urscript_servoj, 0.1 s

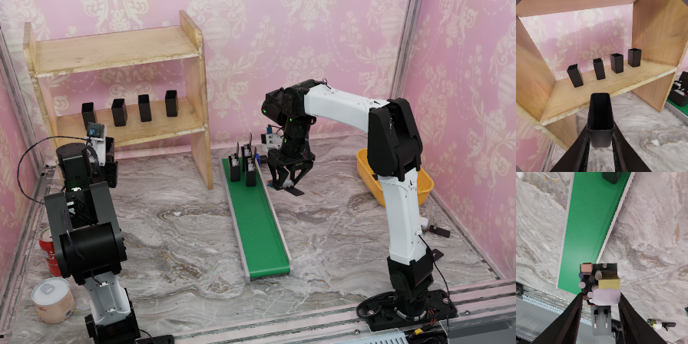R joints 30 109 102 -78 -7 9, 318 -100 151, 0 15 -99, 36 -92 -14, 49. L joints 13 72 35 29 22 14, 400 330 233, 98 -17 -13, -19 -97 -18, 28. Camera -587 152 852, 80 -16 -58, -20 -98 0
servoj([0.5267, 1.9091, 1.7789, -1.3601, -0.1280, 0.1553]) # right
rq_move(124) # right
servoj([0.2248, 1.2608, 0.6103, 0.5094, 0.3818, 0.2357]) # left
rq_move(180) # left

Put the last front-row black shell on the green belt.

servoj([0.5998, 1.9149, 1.8207, -1.4505, -0.2082, 0.1017]) # right
rq_move(141) # right
servoj([0.1526, 1.2632, 0.5031, 0.6998, 0.4586, 0.4026]) # left
rq_move(197) # left
